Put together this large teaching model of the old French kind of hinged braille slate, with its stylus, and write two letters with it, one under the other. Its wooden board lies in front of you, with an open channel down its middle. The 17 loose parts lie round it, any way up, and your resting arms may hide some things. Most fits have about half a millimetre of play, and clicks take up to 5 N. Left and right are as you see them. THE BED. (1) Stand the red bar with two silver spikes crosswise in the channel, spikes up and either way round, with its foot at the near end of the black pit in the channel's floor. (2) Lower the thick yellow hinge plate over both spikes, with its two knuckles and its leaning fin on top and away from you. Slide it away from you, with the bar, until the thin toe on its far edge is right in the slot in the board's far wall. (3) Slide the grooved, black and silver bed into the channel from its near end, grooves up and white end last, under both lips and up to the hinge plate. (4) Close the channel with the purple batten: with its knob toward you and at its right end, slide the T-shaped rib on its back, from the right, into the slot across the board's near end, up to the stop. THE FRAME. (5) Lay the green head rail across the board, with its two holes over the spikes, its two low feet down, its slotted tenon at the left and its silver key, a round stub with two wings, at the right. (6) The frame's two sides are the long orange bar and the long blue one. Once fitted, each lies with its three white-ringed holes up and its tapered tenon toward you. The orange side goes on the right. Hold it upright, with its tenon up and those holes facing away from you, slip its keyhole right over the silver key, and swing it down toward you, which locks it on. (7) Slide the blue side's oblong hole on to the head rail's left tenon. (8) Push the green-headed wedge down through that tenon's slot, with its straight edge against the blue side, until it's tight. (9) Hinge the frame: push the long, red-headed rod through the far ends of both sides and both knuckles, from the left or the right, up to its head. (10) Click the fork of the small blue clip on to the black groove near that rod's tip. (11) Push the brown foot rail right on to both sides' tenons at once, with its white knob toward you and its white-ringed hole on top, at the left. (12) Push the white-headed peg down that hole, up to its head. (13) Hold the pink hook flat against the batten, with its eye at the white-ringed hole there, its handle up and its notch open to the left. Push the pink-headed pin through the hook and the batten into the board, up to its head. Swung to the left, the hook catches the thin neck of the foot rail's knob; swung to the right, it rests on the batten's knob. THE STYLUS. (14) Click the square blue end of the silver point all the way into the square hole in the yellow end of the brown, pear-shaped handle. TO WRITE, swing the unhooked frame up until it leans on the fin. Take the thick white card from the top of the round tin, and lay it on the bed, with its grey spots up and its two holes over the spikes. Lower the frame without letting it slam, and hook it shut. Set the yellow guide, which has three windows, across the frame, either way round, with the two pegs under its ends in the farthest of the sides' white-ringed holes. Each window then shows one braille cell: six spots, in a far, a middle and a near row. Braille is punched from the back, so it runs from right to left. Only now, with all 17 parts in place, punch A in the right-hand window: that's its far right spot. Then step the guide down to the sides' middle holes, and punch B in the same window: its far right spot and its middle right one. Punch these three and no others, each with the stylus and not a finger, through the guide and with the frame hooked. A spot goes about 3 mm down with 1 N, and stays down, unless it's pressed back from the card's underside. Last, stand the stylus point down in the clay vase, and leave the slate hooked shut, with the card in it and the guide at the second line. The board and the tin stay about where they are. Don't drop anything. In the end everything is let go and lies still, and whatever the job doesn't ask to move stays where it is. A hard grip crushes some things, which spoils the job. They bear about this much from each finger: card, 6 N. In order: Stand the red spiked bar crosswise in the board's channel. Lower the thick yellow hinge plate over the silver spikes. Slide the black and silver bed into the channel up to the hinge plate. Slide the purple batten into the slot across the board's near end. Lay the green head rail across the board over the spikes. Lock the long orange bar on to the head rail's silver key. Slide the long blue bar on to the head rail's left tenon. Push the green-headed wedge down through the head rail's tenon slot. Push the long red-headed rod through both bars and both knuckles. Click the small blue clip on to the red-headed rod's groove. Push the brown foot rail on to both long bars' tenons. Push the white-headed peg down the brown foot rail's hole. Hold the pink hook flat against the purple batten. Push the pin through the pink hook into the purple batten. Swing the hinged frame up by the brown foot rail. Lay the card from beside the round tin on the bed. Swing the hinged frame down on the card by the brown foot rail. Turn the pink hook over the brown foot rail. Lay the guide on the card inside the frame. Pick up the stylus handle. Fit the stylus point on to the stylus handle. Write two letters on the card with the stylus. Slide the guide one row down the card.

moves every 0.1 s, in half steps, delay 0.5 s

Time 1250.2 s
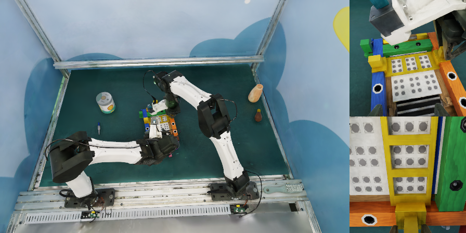C558 R494724387499600499480501598021 L478710363495549587600499507049

R521440504501508506500 L349546517472510499494
R543446507501518506500 L358544510477512494500
R584450529507540511500 L367548495485516494495
R618444551514560521500 L374550490491518491500
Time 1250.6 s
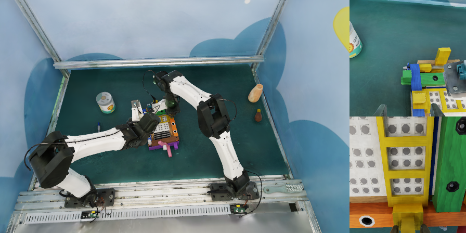C558 R493723388498600500480500598020 L456703376484555582598497521041

R648442566527578529500 L397560481497520492500
R652440580540588536500 L418564483501520492500
R651452574547590539500 L459548493507524493500
R645460574551590541500 L480530502511522495500
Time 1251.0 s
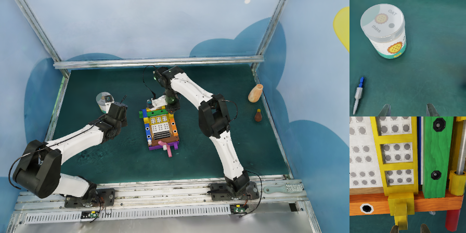C558 R495719390498600501485499599020 L425711380477566571596502529033

R648468562553590540513 L505512509509520495500
R651466558557590538513 L511506507508516495500
R654462545561590538522 L513500505506512495500
R657456539566588535515 L510502501504510496500
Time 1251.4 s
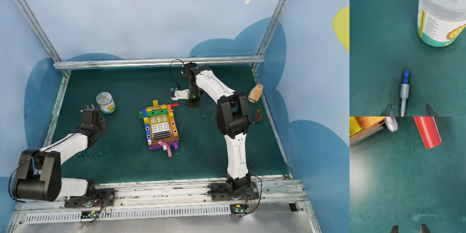C558 R523718398495599509527493596020 L403723374477573565595503531031

R658456525570588532513 L508504499504508496500
R661454514572586530506 L508502499504508496500
R657458501575584526500 L506502499504508496500
R658458492579580521500 L506504499504508496500
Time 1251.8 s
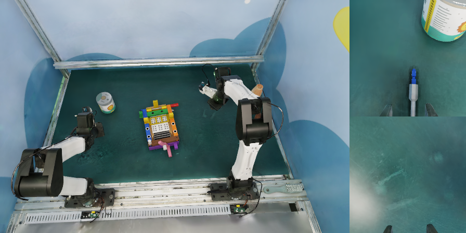C558 R552722402494596527572485568036 L401726374481572567597501526031

R637462487576570516500 L506504499504506496500
R621460488576560510500 L508504499504506496500
R583452507567540503500 L508504497502506496500
R559444520558526498500 L508504497502506496500
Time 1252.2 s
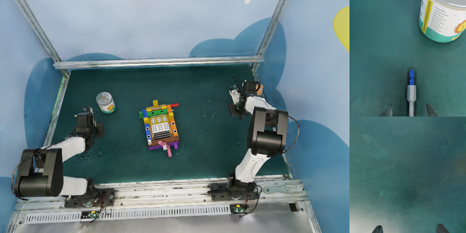C558 R580727398503588547597486519051 L402726375482572567597501525031

R534434536547510493500 L508504497502506496500
R518438534535500492500 L508504497502506496500
R511448529527496493500 L508504497502506496500
R506456521521496494500 L506502497502506498500
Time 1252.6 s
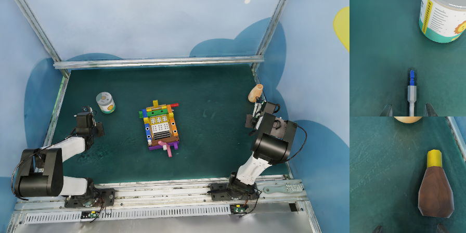C558 R602734387519578559597496475052 L401726375482572567597501525031

R506458519519496494500 L504500500
R504460516517496494500 L502496504
R504462516517494494500 L500494504
R504462516517494494500 L500494504
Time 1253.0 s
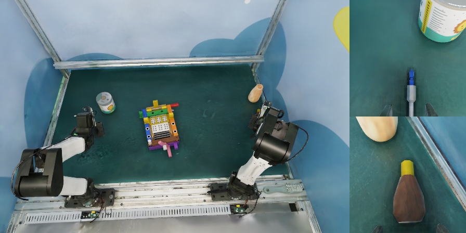C558 R607731389525570567594500465052 L402726375483572567597500524031

R504462516517494494500 L500496502
R504462516517494492500 L500496502
R504462516517494492500 L500496502
R504462516517494492500 L500496502
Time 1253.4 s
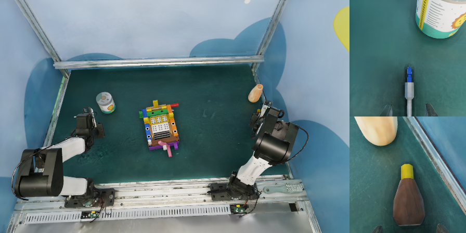C558 R607731389525569568594500465052 L402727374485572567597500523031

R504462516515494494500 L500496502
R504464514515496494500 L500496502
R504464514515496494500 L500496502
R506466513515496492500
R504466514513496492500
R503466512513496494500
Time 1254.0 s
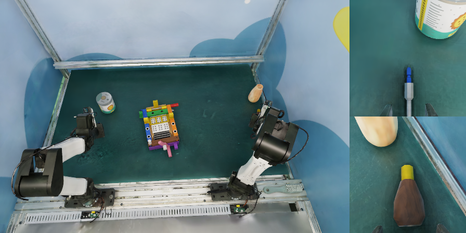C558 R607730389525568569594501465052 L402727374485572568597500522031

R503466512513496494500
R503466512513496494500
R503466512513496494500
R503468512513496494500
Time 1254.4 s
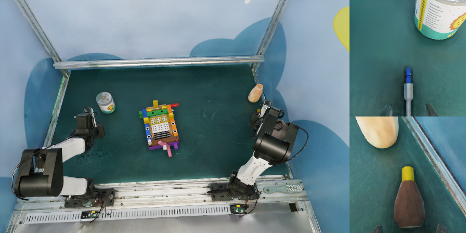C558 R608730390525568569594501465052 L402727374485572568598500522031

R503466512513496494500
R505468511511496495500
R505470509511496495500
R501482506506498495500
R496492504502498498500
R494500503500498500500
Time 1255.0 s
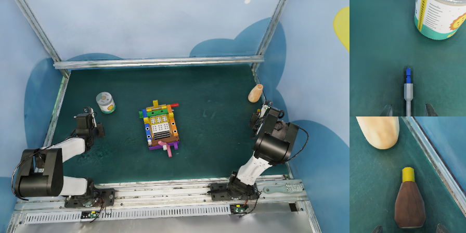C558 R607730390525567570594501465052 L402727374485572568598500522031

hold
R500496502
R500490504502500498500
R500486504504498498500
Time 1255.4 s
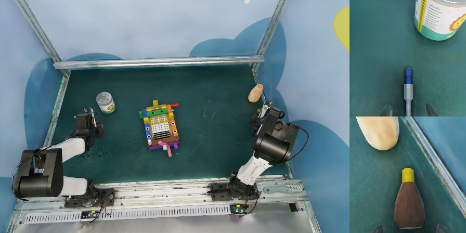C558 R608730390525567570594502466052 L402726374485571568598499522031

R503482506506498495500
R503478508508498495500
R503474510508498495500
R503472510509498493500
R503468512511496493500
R503468512511496493500
R503468512509496493500
R503470510509496493500
R503470510509498493500
R503470510509498493500
R503470510509498493500
R503470510509496493500
R503470510509496493500
R503474510509498495500
R501478508508498495500
R501480506508498495500
R501480506506498495500
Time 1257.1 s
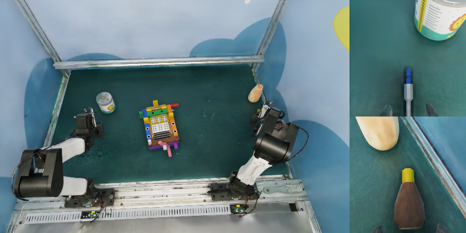C558 R608730390525566571594502466052 L402726374485571568598499522031

R501480506506498495500
R501480506506498495500
R503480506506498495500
R501482506506498495500
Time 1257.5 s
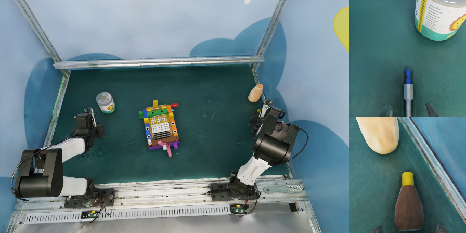C558 R608728390525565571594501466052 L402726374485571568598499522031

R501482506506496495500
R501482506506496495500
R501482506506498495500
R501480506506498495500
R501480506506498495500
R501482506506498495500
R501482506506498495500
R501482506506498495500
R501482506506498495500
R503494508504496498500
R503508508502496500500
R504518514502494498500
R508528519502492498500
R508524517502492498500
R508518519504492498500
R508510521506494497500
R506510521504494498500
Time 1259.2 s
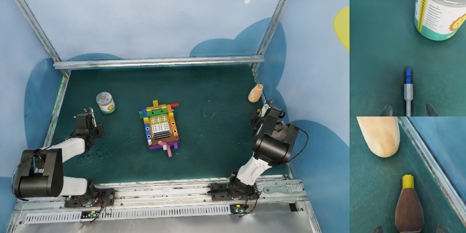C558 R608727391525564573594501466052 L402726374485571568598499522031

R506510521
R506508521504496498500
R507508523504496498500
R507508523504496498500
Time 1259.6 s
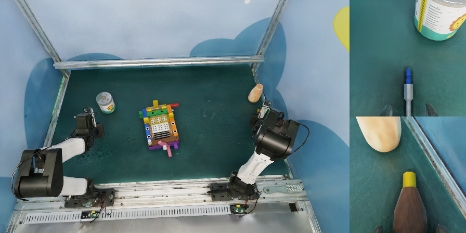C558 R608732392524564573595501468052 L402726374485571568598499522031

R507506523504496498500
R506500521504496498500
R504498518504496498500
R504496518
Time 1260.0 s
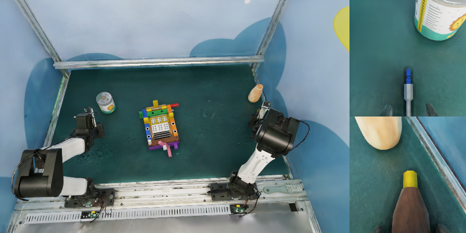C558 R608735393523564573595501469052 L402726374485571568598499522031

R504496516
R504498514
R504498514
R504498516
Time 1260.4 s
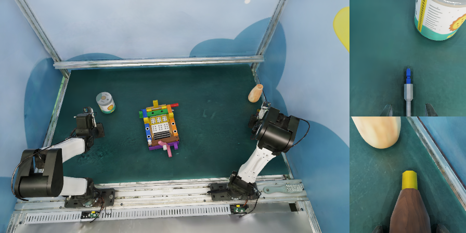C558 R609736394523564573595501469052 L402726374485571568598499522031

R502498516
R502498516
R504498514
R504498514
R504498514
R504498514
R504498514
R502498514
R502498516
R502498516
R504498514
R504498514
R504498514
R504498514
R504498514
R504498514
R502498516
R502498516
R501500506502498500500
R500502496500500500500
R500502496
R496504500
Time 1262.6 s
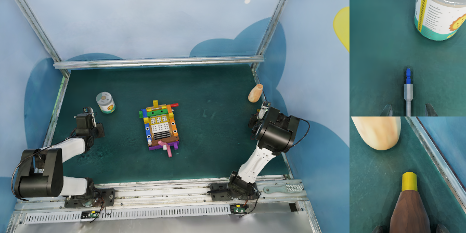C558 R609736394523564574595501469052 L402726374485571568598499522031

R494504505
R495502507500498500500
R497502510
R497502510
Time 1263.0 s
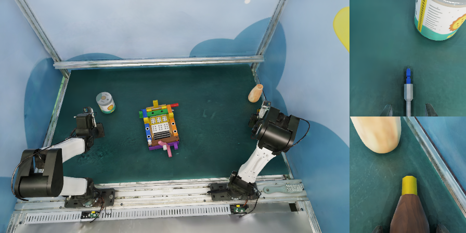C558 R609735395523563574595501470052 L402726374485571568598499522031

R497502510
R497502508
R499502508
R501502508
R501500506
R501500506
R501500506
R501500506
R501500506
R501500506
R501500506
R500500504
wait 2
R500500502500498498492
R500500502500498498492
R500500502500500500484
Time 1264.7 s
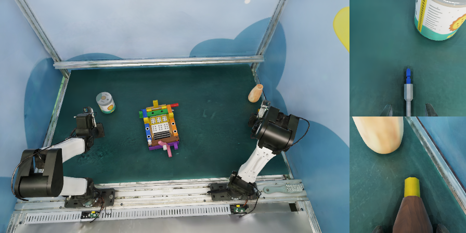C558 R609736396523563574595501470052 L402726374485571568598499522031

R500500500500500500484
R500500500500500500484
R500500500500500500484
R500500500500498500492
R500500500500498500492
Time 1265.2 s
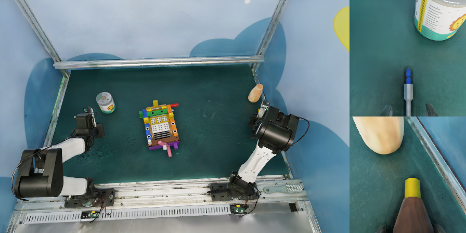C558 R609736396523563574595501470042 L402726374485571568598499522031

R500500500500500500492
hold
hold
hold
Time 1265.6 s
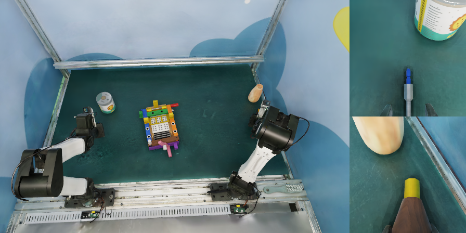C558 R609736396523563574595501470034 L402726374485571568598499522031

L498506502
L498512504
L497524510
L497536512
L499532508
L499528508
L499524508
L498528504
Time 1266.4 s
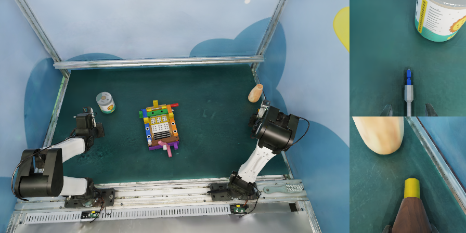C558 R609736396523563574595501470034 L402726375485571569597499522031

L498530502
L500528502
L500530500
L500526496
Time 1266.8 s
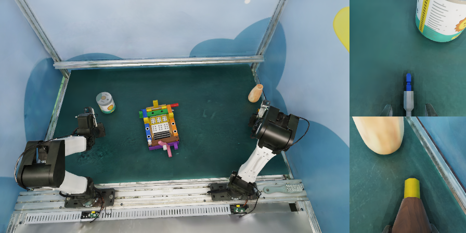C558 R609736396523563574595501470034 L402730377485571569597499523031

L500522496
L500522496
L501524492
L501522490
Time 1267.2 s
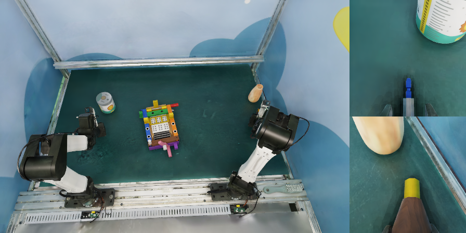C558 R609736396523563574595501470034 L402733379485571569597499523031

L501518490
L501520490
L501520488
L501520488
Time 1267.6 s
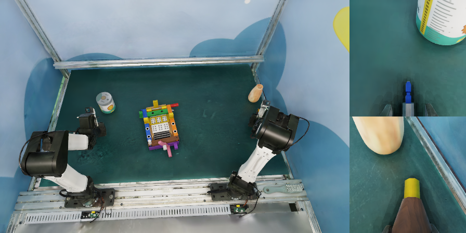C558 R609736396523563574595501470034 L401734380485570570597499523031

L501520488
L501520488
L501520488
L501520488
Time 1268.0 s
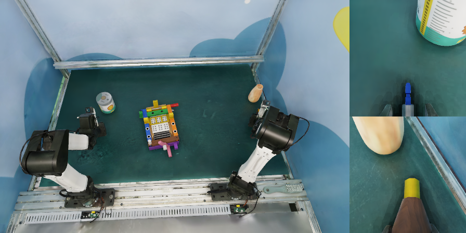C558 R609736396523563574595501470034 L401734380485570570597499522031

L501520488
L501518488
L501514490
L501506494
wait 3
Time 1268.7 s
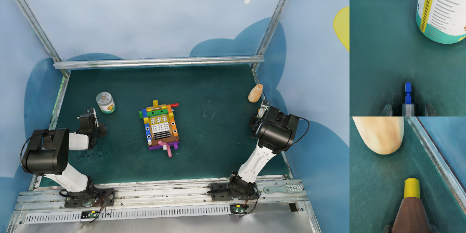C558 R609736396523563574595501470034 L401735380485571569597499522031

L500500498500500500492
L500500498500500500492
L500500500502500500484
L500498500502500500485
L500498502502500500488
L500498502500500500492
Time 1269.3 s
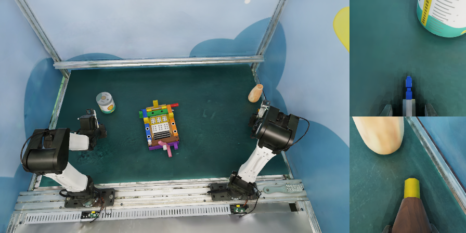C558 R609736396523563574595501470034 L401736379485571568598499522029

L500500500500500500492
L500500500500500500495
hold
hold
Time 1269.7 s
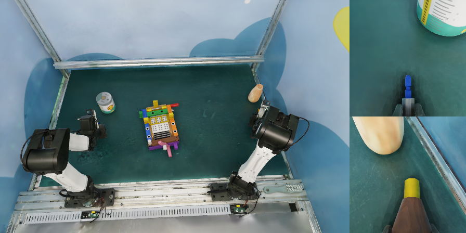C558 R609736396523563574595501470034 L402736378485571569598499522011

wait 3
R502484504504500498490 L499480510504500500491
R503468506506500495490 L498462520510500499491
R497456508506496497490 L507450523510504501491
R489446511504494498490 L515440526512510501491
R456436521502482502490 L538430536514528502491
R423434529498472504490 L561428543517544504491
R377436530491456511490 L594420550523566509491
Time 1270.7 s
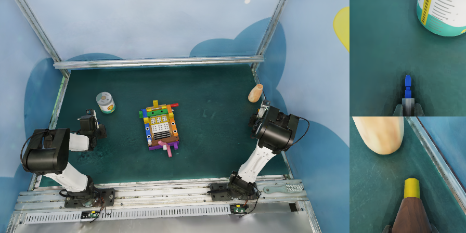C558 R609736396523563574595501470034 L402736378485571569598499522011

R348438527485446514490 L619412553532582513491
R329440515482440516490 L636402549540592518491
R321442500480438518490 L640388547550596519491
R321446480476438519490 L641376537561596521491
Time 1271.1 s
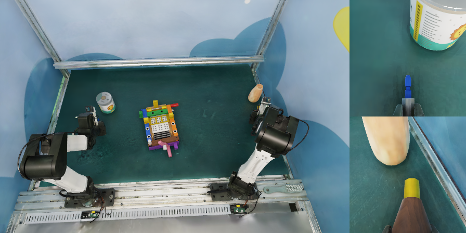C558 R606729398521561576596500474034 L403730381489567573599499516011

R323444467474438519490 L640368527567596521491
R326438451474438519490 L638366511571594522491
R326434441474438517490 L637364499575592522491
R331430424474438517490 L631366483581590521491
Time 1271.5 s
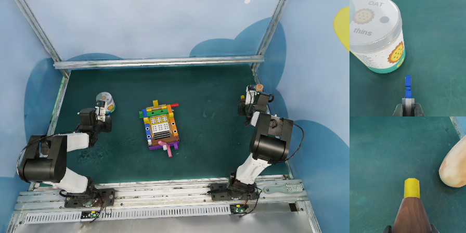C558 R583718406497564577600504501034 L418722387514560579598504480011

R335428414474438517490 L625368470583588519491
R344434401470440517490 L618378459585586519491
R351440392466440516490 L613390449584584517491
R360436381465440514490 L598400443582578513491
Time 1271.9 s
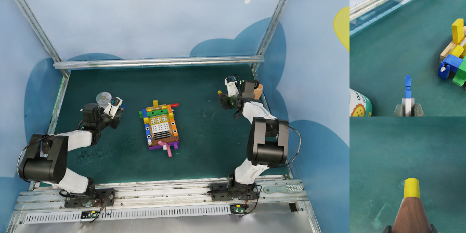C558 R555708406469569566594512532034 L437710389545543578578522442011

R365432374463440514490 L588410438578572511491
R378434367461442512490 L567428448563556507491
R388436360461444510490 L551440456551544504491
R411448371463454508490 L531468468530528503491
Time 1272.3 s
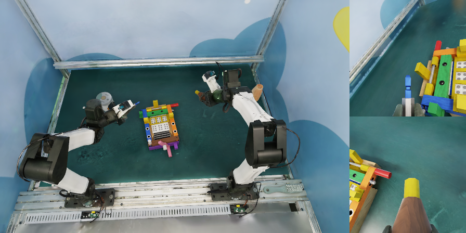C558 R527697398446571546579522558034 L454697386572524564547551428011

R429458385464460506490 L520488478514518502491
R455480419470474503490 L514494484506512501491
R468496445476484501490 L513496489502508500491
R478506462480492500490 L511496491500506500491
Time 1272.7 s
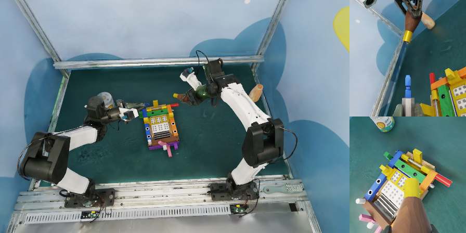C558 R504684383432570521556532576034 L465687378589511544521576439011

R481506474484496502490 L511496493500506498491
R486502479486498502490 L509496493498506498491
R488498483488498503490 L509496493498506498491
R492496485490498503490 L509498493498506498491
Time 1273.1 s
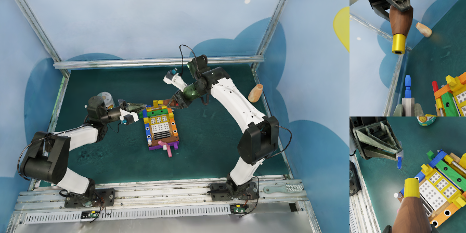C558 R491677371428570501540540582034 L467685376592508539516582445011

R494494487490498503490 L509498493498506498491
R496492486490498503490 L509498493496504498491
R496494484490498503490 L509498493496504500491
R498494482490498503490 L509498493496504500491
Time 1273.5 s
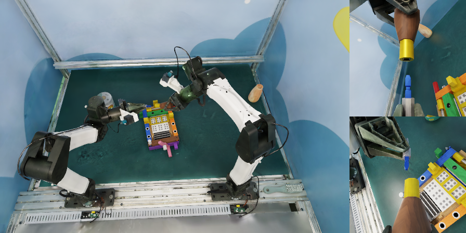C558 R488679369429570497539542582034 L467685375592508538516582446011

R498494482490498503490 L509498493496504500491
R498494482490498503490 L509498493496504498491
R498494482490498503490 L509498493496504498491
R498494482490498503490 L508498495
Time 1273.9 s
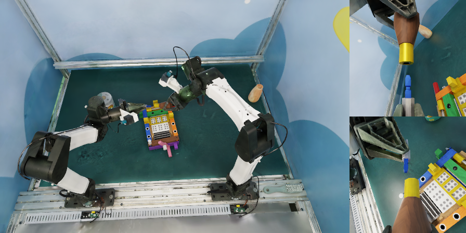C558 R488679370429570497539543582034 L467685375592508538516583446011

R498494482490498503490 L506498495
R500496482492498503490 L506498495
R500496484492498501490 L506498495
R503498488 L506498495
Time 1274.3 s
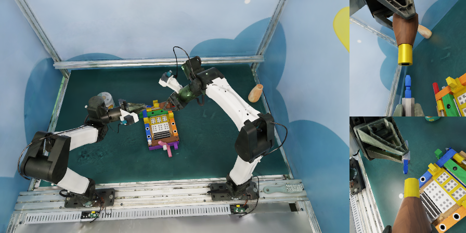C558 R488679370429570497539543582034 L467685375592508538515583446011

R503498490 L506498495
R503498492 L506498495
R501498494 L504498498
R501498494
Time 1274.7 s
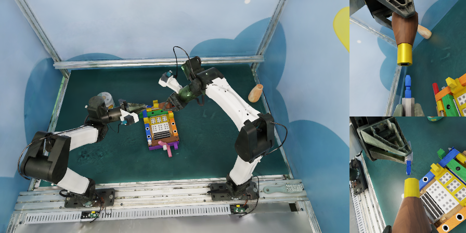C558 R487678369428569496538545581034 L467685375592508537515583446011

R501498494
R501500494
R501500494
R501500494
